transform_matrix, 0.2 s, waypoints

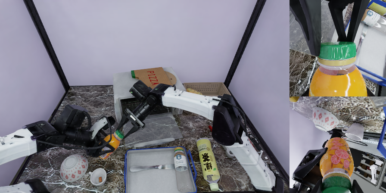R 217 117 161, -52 71 -47, -63 -69 -36, 39. L 182 166 135, 20 -70 -68, -88 -44 19, 61. Camera -159 22 684, 75 0 -66, -2 -100 -2
right matrix: 0.584 -0.626 -0.518 0.217 -0.107 -0.691 0.714 0.117 -0.805 -0.361 -0.471 0.161; gripper: 0.039
left matrix: 0.430 -0.880 0.202 0.182 -0.564 -0.436 -0.701 0.166 0.705 0.188 -0.684 0.135; gripper: 0.061

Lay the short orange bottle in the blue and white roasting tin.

right matrix: 0.570 -0.638 -0.518 0.220 -0.115 -0.686 0.719 0.112 -0.814 -0.350 -0.464 0.167; gripper: 0.035
left matrix: 0.447 -0.873 0.196 0.180 -0.572 -0.447 -0.687 0.170 0.688 0.195 -0.699 0.132; gripper: 0.020
